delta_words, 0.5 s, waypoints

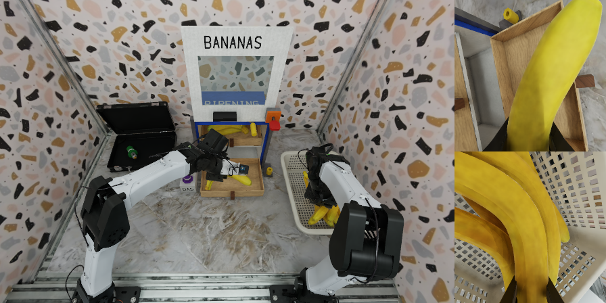R 358 685 324, 43 90 -9, 76 -41 -50, 27. L 5 653 449, 42 83 37, -15 46 -88, 33. Camera 795, 1 77 64, 100 -1 0

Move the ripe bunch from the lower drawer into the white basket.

R left 1 down 2 near 1 tipnear 1 close 27 L right 8 down 5 away 4 ccw 1 tipleft 1 close 33
